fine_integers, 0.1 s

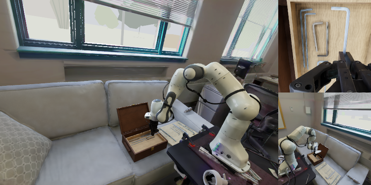R 465 150 142, -10 -5 -99, -99 5 10, 4. Camera -196 864 991, 73 -53 -43, -52 -84 16
46490,14990,14190,20906,-21981,-529,439

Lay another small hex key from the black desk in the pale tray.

46950,15123,9182,21433,-21833,-325,0
